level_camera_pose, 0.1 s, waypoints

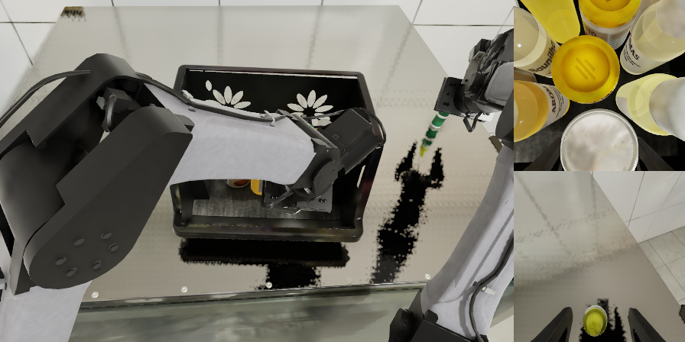R 454 480 620, 23 65 73, 95 1 -31, 52. L 90 513 383, 2 87 50, 100 0 -5, 64. Camera 556, 4 76 64, 100 -5 0
R614620405523565573595501469052 L523628346502587550600500495064

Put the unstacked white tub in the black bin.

R614620405523565572595500470053 L522629345502587549600500496023
